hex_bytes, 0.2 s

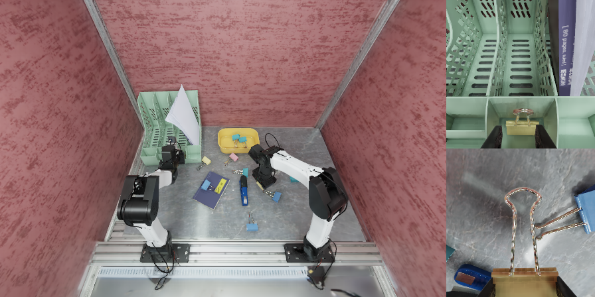R 200 818 409, 3 100 -2, 55 -3 -84, 48. L -240 784 584, -6 47 88, 100 0 7, 32. Camera 886, 1 79 61, 100 -1 0

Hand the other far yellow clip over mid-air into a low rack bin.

7F47EE7F883C7B67C29F786A8087C77B47F48348AA
